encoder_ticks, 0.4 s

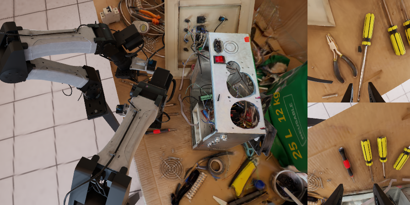R joints 52 100 76 -62 0 -105, 203 32 105, 5 6 -100, 39 92 7, 48. L joints 9 55 31 -50 14 35, 187 221 75, 30 -19 -93, -47 -88 2, 25. Camera 146 -170 817, 10 34 -94, 96 -28 0
2640,3180,2910,1346,2052,853,48,2156,2677,2404,1478,2202,2451,25

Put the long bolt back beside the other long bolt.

2640,3180,2910,1346,2052,853,48,2222,2713,2473,1353,2125,2268,26
